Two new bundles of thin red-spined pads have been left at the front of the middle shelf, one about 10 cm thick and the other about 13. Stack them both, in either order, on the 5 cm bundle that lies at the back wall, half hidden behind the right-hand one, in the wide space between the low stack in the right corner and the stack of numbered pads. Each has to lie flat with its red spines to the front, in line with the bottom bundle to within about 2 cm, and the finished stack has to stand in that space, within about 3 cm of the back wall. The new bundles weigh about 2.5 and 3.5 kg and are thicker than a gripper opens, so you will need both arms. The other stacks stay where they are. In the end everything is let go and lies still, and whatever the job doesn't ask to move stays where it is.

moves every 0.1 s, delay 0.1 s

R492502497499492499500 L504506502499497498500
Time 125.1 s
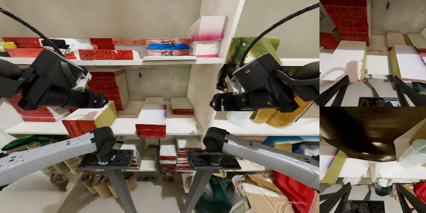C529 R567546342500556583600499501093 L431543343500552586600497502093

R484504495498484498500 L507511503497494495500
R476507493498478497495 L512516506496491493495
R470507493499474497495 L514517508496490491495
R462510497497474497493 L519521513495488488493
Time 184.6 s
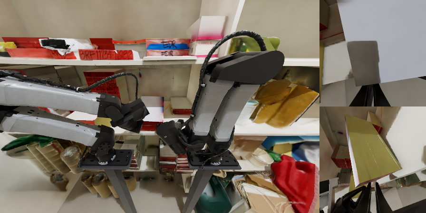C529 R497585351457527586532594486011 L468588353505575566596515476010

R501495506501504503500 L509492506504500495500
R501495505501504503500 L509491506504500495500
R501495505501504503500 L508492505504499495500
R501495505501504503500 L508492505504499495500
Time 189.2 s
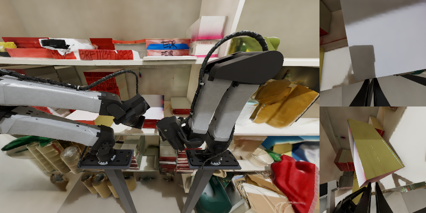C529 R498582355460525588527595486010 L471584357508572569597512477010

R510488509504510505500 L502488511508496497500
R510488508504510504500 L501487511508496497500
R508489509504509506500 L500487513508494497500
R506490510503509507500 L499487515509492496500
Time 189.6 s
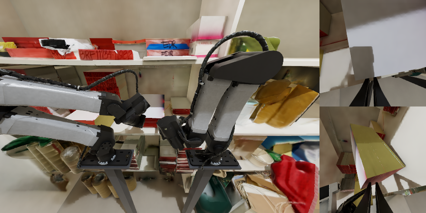C529 R499580357464522590524596486010 L472583358509571570597510477010

R505490512502509509500 L499486518509491495500
R504491512502509508500 L499486519509490494500
R502491512501508509500 L498484520509489494500
R501491512501508509500 L497484519509489495500
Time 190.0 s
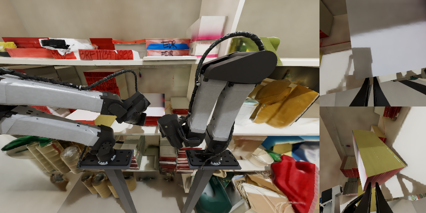C529 R500579360468519593517598486010 L473582362509568573598506482010

R500490511501507508500 L497481518508489495500
R499489510500506508500 L496480516507489495500
R498490509500505506500 L495479515507489495500
R499492509499504505500 L495480514506490495500
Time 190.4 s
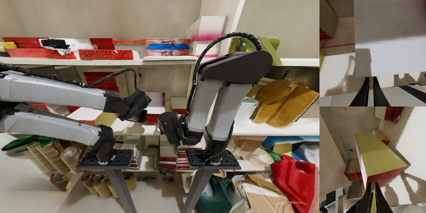C529 R500575363472515595508599486010 L473578365506565576599503489010

R499495508499503503500 L495483513505490495500
R500498508498502501500 L495485512504491495500
R500500507497501499500 L494488510503491496500
R499501507497501498500 L494489509502492496500
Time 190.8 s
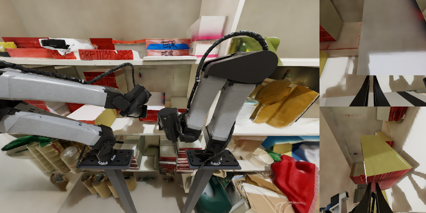C529 R501571366475512596499599487010 L473573368505562578600499494010

R498504506496500496500 L493491508501491497500
R497507505496499494500 L492493507500491497500
R497510504495498493500 L493495506499491497500
R497510504495497493500 L492497505498492498500
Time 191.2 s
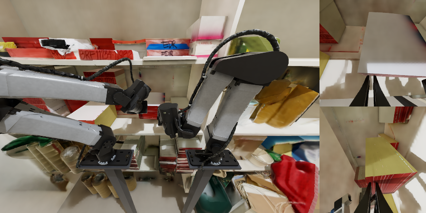C529 R502567370479511597495599488010 L473569372503560580600495501010

R495508504495497494500 L492497505498492498500
R494506505495496495500 L492497504497493498500
R492505506495496496500 L493499504496493498500
R491503507495496496500 L494502504495493498500
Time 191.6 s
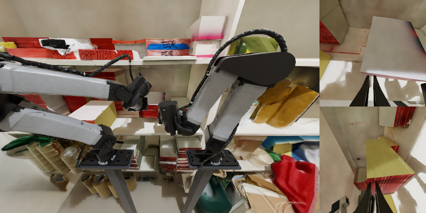C529 R503566372481513597495599486010 L472566375501559580599492505010

R490505508495496497500 L494506505495494498500
R489506510496496498500 L494511504494494499500
R486506512496495500500 L493524500491496502500
R484506513496494501500 L494531498488498503500
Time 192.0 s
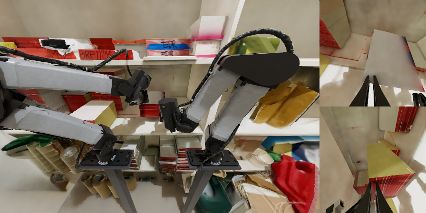C529 R506566377488513598494599486010 L473560382497553584598483514010

R481506513496493502500 L494531498488498502500
R479505513496492502500 L495529498488498501500
R477505513496491503500 L498529498488499501500
R475505514496490503500 L499531498487500500500
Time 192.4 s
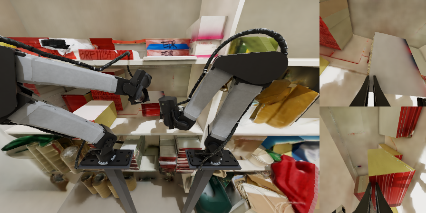C529 R507566381492513599492599487010 L472559386494552585596480519010

R473504514497490503500 L499532498487500500500
R472503515497489504500 L499532498487500500500
R470503515497488504500 L501533498486500499500
R469502515497487504500 L501533498486501499500
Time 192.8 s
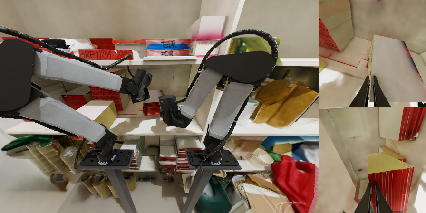C529 R509566387497512599489599487010 L471559392491551586594477524010

R467502515497487505500 L501534498486501499500
R466501515497486505500 L501534498486501499500
R465501515497486505500 L502534498486501498500
R464501516497485505500 L503534498486501498500
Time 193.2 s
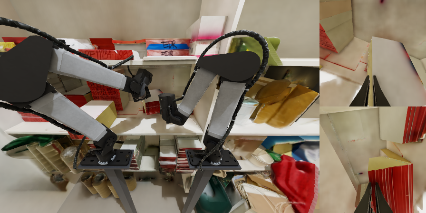C529 R509565392500512599486598488010 L471559397489550586592473528010

R463505509496484503500 L502536491484502500500
R462508503495482502500 L501538484483504502500
R461513496494481499500 L500540477482505503500
R461516494493480498500 L498542474481505504500
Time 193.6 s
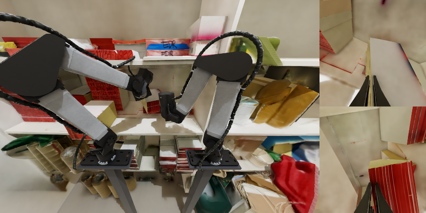C529 R510565395502512599484598489010 L471559400488550586591471529010

R461516494493480498500 L498542475481505504500
R462516495493480498500 L498542475481505505500
R462516495493480498500 L498542475481505505500
R462516494493480498500 L498542475481505505500
R461516494493480498500 L498542475481505505500
R461516494493480498500 L498542475481505505500
R462516495493480498500 L497540476482505505500
R462516495493480498500 L496535478484504505500
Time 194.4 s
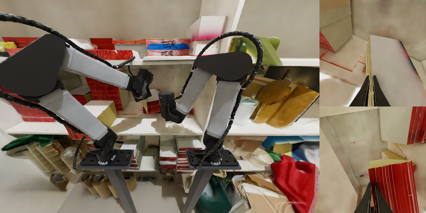C529 R510565395502512599484598489010 L472563398490555583592473529010

R462516495493480498500 L495526483487502505500
R461516494493480498500 L494526483487502505500
R461516494493480498500 L495525484488502506500
R461516494493480498500 L495525484488503506500
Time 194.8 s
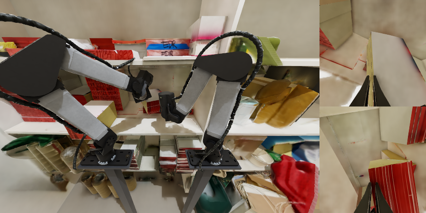C529 R510565395502512599484598489010 L472563398490555583591471530010

R462516495493480498500 L495524484488503506500
R462516495493480498500 L495524484488503506500
R462516495493480498500 L495524485488503506500
R461516494493480498500 L495524485488503506500
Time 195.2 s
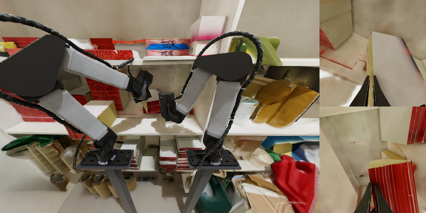C529 R510565395502512599484598489010 L472563398490555583591471530010

R461516494493480498500 L495524485488503506500
R461516494493480498500 L495524485488503506500
R462516495493480498500 L495524485488503506500
R462516495493480498500 L495524485488503506500
R462516495493480498500 L495524485488503506500
R461516494493480498500 L495524485488503506500
R500500500500500500500 L500500500500500500500
hold
R498500500
R491505497498496498500
R487508496497493497500
R486509496496492497500
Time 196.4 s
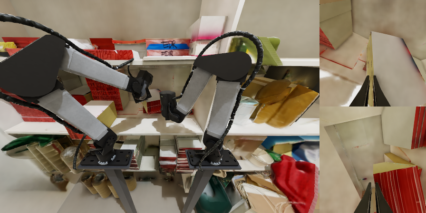C529 R513563396508508599480598493010 L472563398491555583591471530010

R485510496496492496500
R486510496496492496500
R488509496496494496500
R491507497497495497500
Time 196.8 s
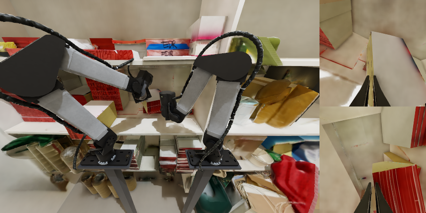C529 R511565395504511599483598490010 L472563398491555583591471530010

R494504498498497498500
R498501500
R498501500
R505504497497493498500 L493501501
R513507494494487497500 L486502502
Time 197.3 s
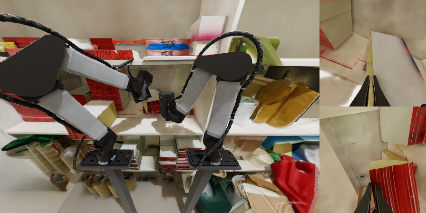C529 R510565394499513599484598487010 L472563398492555583591470529010

R519513496492481496500 L483504504499505497500
R522515501492480496500 L479506506498508496500
R514520507492478495500 L481506510499511495500
R507523508492475495500 L491486520507513490500
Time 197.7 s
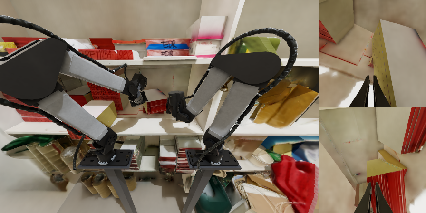C529 R519569395486521597490597477010 L465574395497567574592472529010

R502523511492474496500 L498477527512514488500
R498521512493474497500 L500473530514514488500
R493515507495479498500 L503469529516511492500
R489509508497480498500 L504471528516510493500
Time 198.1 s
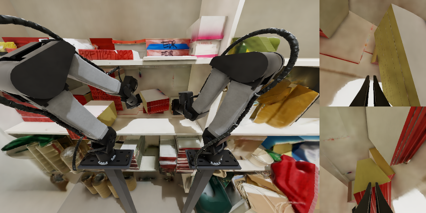C529 R522579399467534588500593464010 L463578397516569570590460518010

R489501512499482499500 L503473527516508494500
R493501515499485499500 L499473528515506495500
R496501512500489499500 L498471527516504497500
R494500509500490499500 L499469527516504498500
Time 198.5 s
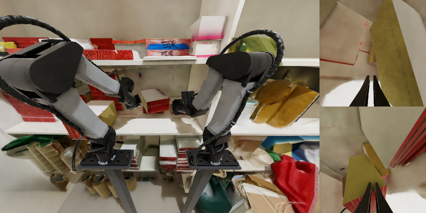C529 R520580402456538581506592460010 L464580398526569568588455513010

R495499509500491499500 L498468527517503498500
R496498512501492499500 L497470527516502498500
R497498512501493499500 L496469527516502498500
R497500512500493499500 L496470527516502499500
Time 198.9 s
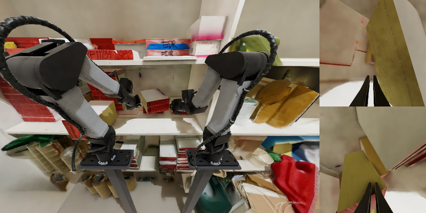C529 R518582403449540576510590458010 L465580398532568566586450509010

R498499510501494499500 L495469527516501500500
R498497508502496499500 L495467527517500501500
R499497505502498500500 L494466527517499502500
R500496505 L493465527517498502500
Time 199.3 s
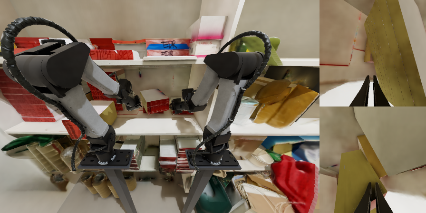C529 R518582404446542573513589457010 L466581398537567564585448506010

R501496506 L492466527517497502500
R501495506503499500500 L492466527517497503500
R500495505503499500500 L493467526516497503500
R499495504 L495471522514497502500
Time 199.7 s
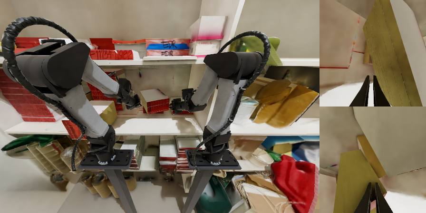C529 R518582405445543572513589457010 L465578401536564568585448503010

R500495503 L495479516511497502500
R500495503 L496487509507498501500
R500496503 L498492504504499500500
R500496503 L499496501
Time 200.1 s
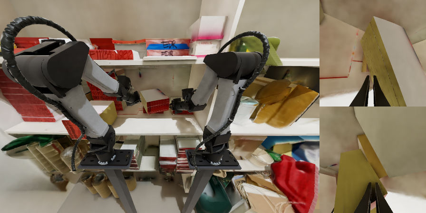C529 R518582405445542572514590458010 L464573405534558574586449501010

R500496502 L501499500
R500497501
R500498501 L501502498
L501502498
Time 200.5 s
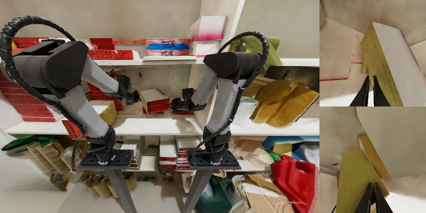C529 R517581406444541572513590459010 L464572405534557575586449500010

L501502498
L500502498
R501502499 L500502498
R501502500 L500502499
R502502500 L500502499
R502502500 L500502498
R501502499 L500502499
L500502499
L500502499
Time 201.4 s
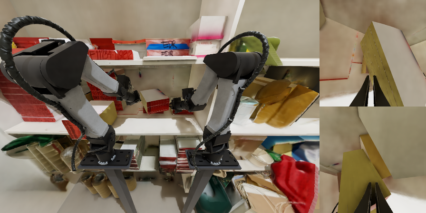C529 R517581406444540573513591460010 L464572405534557575586449500010

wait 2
R500499498500503501500 L505501501
R500497497501505502500 L511501503
R501496497501507502500 L513501504
R501495496502507503500 L513501506
R492494492501501504500 L515497507501501498500
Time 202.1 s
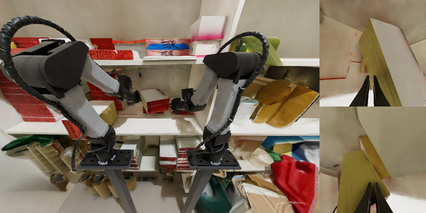C529 R518581406448540575511591459010 L466573405535558574586449500010

R483494487501495505500 L518492508503503497500
R478494484500490505500 L520488507504505496500
R472494480500486505500 L520486507505506495500
R470496478500483503500 L517488507505508496500
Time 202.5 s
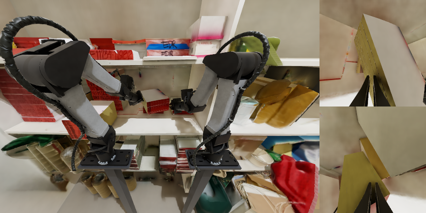C529 R518581405449540576509591459010 L469573405536558573585448499010

R469498475499481500500 L517488507506510496500
R468500472499478497500 L516489508507513497500
R467502470498476494500 L514489509508515498500
R466502469498474493500 L514490509509517499500
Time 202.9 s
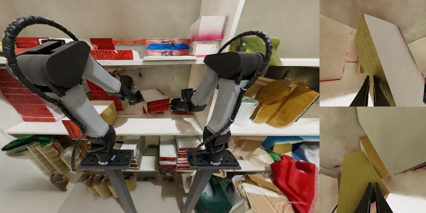C529 R518581405449542575514590459010 L468573406539557572585447496010

R465502467497474493500 L513490509510518499500
R464502465497473495500 L513490509511518500500
R463501463496473496500 L513490508511518500500
R463499463497474498500 L513489508512518501500
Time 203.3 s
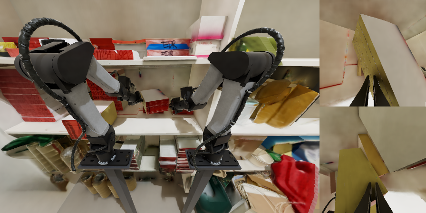C529 R517581402448548571527588460010 L467574407546555570585449484010

R462498461497475500500 L513489507512518501500
R462496461497477503500 L514490507513518501500
R463494461498478505500 L515490507514518501500
R464492461499480508500 L516490507515519501500
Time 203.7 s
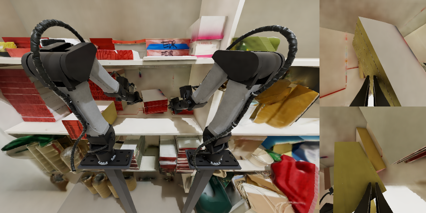C529 R514581398446550568531587461010 L466574408549552569585453475010

R465490462499481509500 L517490506515519500500
R465489463500483512500 L517490505516519501500
R465487465500484514500 L517490504516519501500
R464486466501486517500 L518490503517519501500
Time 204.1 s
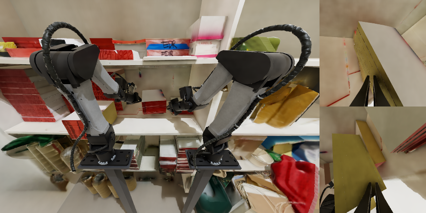C529 R512580394443548567530588462010 L465574410554548569584459464010

R464485468502487518500 L519491502517519501500
R465484471503487518500 L519492501516518501500
R467483475503488517500 L520492498515517500500
R476485483503491513500 L516493498512513500500
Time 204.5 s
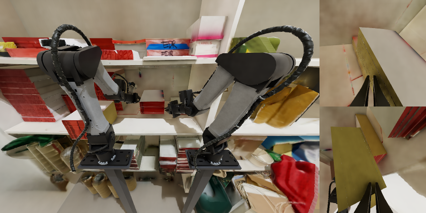C529 R509580389439542568520590463010 L465574413557543570582467454010

R483488489503493509500 L511495499509509500500
R489490494503496506500 L506496501506505500500
R495493498502499504500 L501497504505502501500
R495493498502499503500 L501498503504502500500
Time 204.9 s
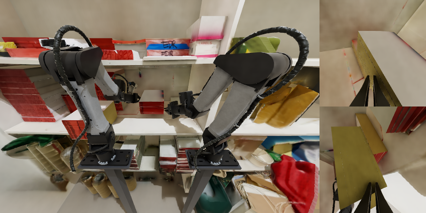C529 R509580389439540568517591462010 L465573413557540571582471451010

R495493498503499503500 L503500502503502500500
R495493498503498503500 L503501501503502500500
R495493498503498503500 L503502500502502500500
R495494497502498503500 L503503500
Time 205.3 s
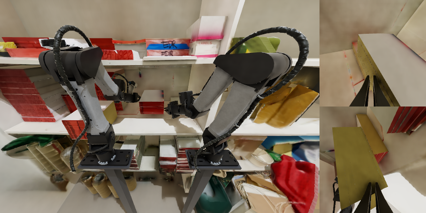C529 R509580389439540569517591462010 L465572414557539572582472450010

R495494497502498503500 L503504499
R495495497502498503500 L503505499
R495496497501498502500 L503504498
R495497497 L503503498
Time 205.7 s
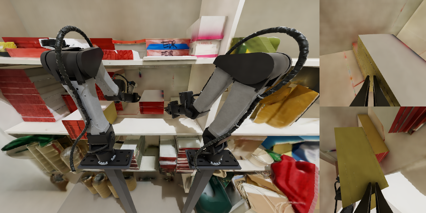C529 R509579389439538570515592464010 L465572414558538572582472449010

R495497498 L503502498
R495497498 L502502498
R496497498 L502502498
R496497498 L501502498
R496498498 L501502498
R496497498 L501502498
R496498498 L502502498
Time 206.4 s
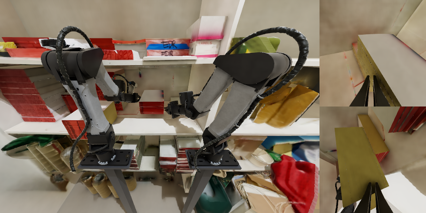C529 R509579389439538570515592463010 L465572414558538572582473449010

R496497498 L501502498
R496497498 L501502498
R496498498 L501501499
R496498498
R496498498
R506498499 L490501500
R517499500501499500500 L480501500499499501500
R518500495500500500500 L480505486496498500500
R519503491 L481506475494495500500
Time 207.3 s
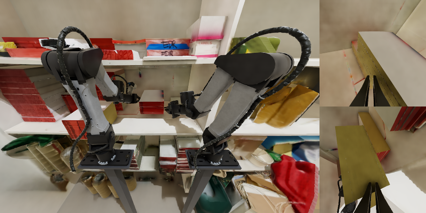C529 R509577388435535567514593466010 L462574412559539571581470449010

R521511489498506497500 L486506464492495499500
R519515489497507496500 L489502461493494499500
R516517489496507495500 L490502462494494498500
R513515491496506495500 L493507461493494498500
